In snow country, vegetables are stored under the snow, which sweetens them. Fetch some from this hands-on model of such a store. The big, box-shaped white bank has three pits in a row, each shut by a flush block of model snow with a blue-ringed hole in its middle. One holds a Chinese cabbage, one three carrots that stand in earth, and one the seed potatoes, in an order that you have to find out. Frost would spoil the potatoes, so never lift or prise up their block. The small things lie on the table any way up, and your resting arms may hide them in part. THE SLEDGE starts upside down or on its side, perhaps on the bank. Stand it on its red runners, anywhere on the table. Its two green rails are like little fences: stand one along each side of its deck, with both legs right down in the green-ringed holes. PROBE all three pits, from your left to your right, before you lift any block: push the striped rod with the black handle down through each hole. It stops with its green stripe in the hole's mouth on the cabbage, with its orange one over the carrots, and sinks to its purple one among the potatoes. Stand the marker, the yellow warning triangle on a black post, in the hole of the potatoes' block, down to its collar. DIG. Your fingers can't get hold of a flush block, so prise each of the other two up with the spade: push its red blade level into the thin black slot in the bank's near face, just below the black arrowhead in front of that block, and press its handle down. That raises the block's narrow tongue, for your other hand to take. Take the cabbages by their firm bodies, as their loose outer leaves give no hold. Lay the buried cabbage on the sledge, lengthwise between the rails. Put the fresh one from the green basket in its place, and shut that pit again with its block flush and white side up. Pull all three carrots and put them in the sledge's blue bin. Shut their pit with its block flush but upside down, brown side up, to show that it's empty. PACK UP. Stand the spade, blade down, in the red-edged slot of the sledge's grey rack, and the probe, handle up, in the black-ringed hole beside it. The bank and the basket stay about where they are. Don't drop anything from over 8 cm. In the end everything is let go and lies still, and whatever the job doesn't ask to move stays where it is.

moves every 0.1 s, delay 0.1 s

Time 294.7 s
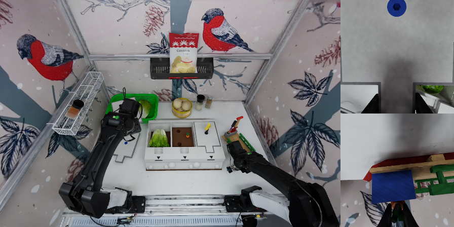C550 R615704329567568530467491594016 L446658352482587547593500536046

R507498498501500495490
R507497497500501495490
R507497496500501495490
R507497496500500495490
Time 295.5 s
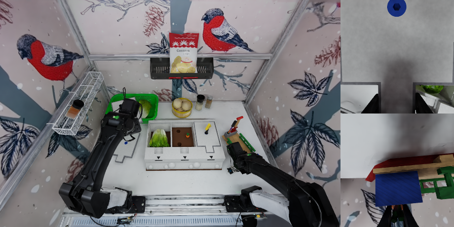C550 R616704328570565530466492594015 L446658352482587547593500536046

hold
hold
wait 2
R500500500500500501514
R500500500500500501512
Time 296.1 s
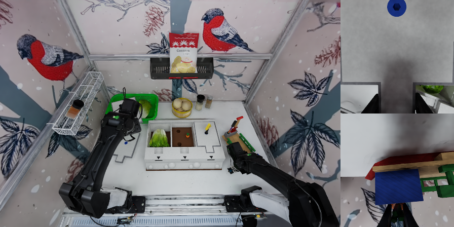C550 R616704328571564531466492594016 L446658352482587547593500536046

R500500500500500501510
hold
hold
hold
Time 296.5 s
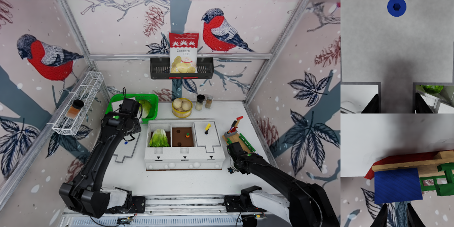C550 R616703328570564531466491594027 L446658352482587547593500536046

R500494494496500500500
R501487488492500500500
R495470487491501504500
R488457489492502509500
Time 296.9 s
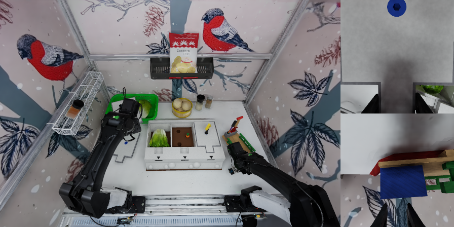C550 R617701327571565529466495594027 L446658352482587547593500536046

R468451497492504519500
R450453502490505527500
R434464509489506531500
R427474512488508532500
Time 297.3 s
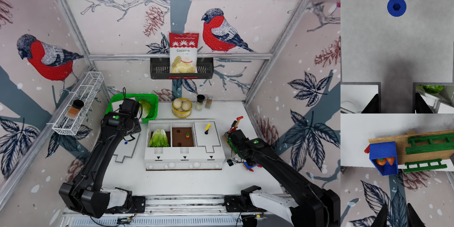C550 R606683332558576528468489594027 L446658352482587547593500536046

R423483512487509531500
R421486514487509531500
R418488516488510530505
R417489517487510530505
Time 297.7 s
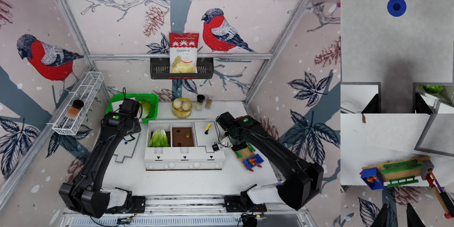C550 R583675342534592520475488596028 L446658352482587547593500536046

R416491519487510530505
R416493521487510530500
R416498526487509530500
R416503531488509531500
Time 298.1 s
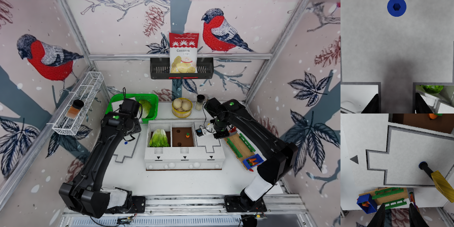C550 R555670355505599512486489598033 L446658352482587547593500536046

R426515538489509530500
R434524544490510528500
R448533541493508523500
R457537538496507518500
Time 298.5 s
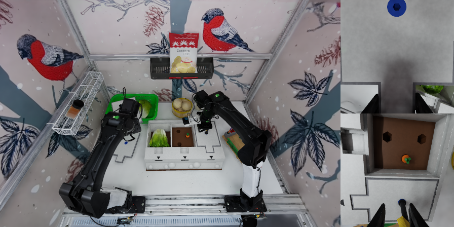C550 R538676366484599504494495600033 L446658352482587547593500536046

R467538523498504513500
R471538513499502509500
R476541504498501506500
R476543502498501505500
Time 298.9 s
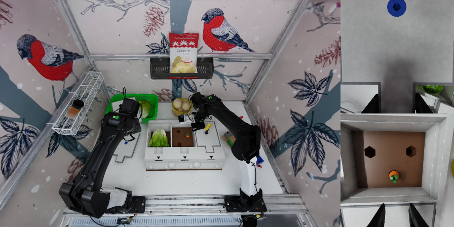C550 R532687373477597503499497600033 L446658352482587547593500536046

R477539500498501505500
R479535499498501504500
R482527498497500504500
R485521497497500504500
